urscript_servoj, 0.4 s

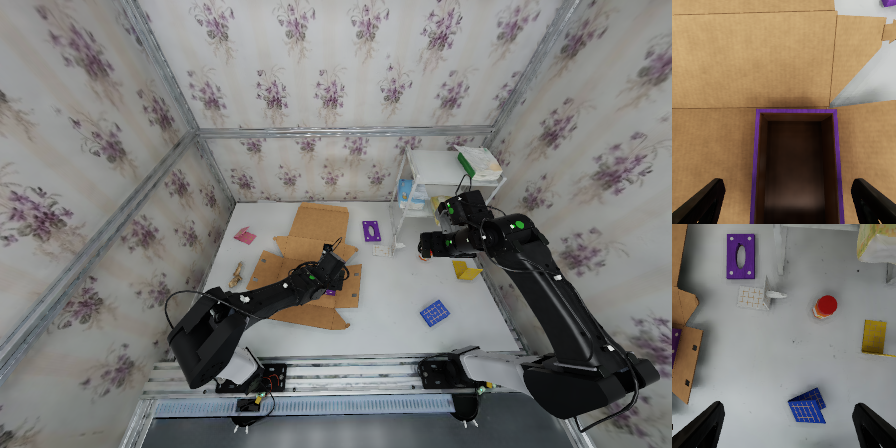R joints 15 77 90 -77 6 13, 285 -246 269, 46 1 -89, 0 -100 -1, 93. L joints -45 91 51 -18 -20 -28, 306 85 69, 60 -10 -79, -19 -98 -2, 90. Camera -56 59 788, 64 -1 -77, -2 -100 1
servoj([0.2563, 1.3469, 1.5763, -1.3411, 0.1103, 0.2274]) # right
rq_move(0) # right
servoj([-0.7773, 1.5829, 0.8846, -0.3083, -0.3518, -0.4804]) # left
rq_move(9) # left

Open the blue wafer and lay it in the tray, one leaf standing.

servoj([-0.7772, 1.5498, 0.9104, -0.3274, -0.3471, -0.4730]) # left
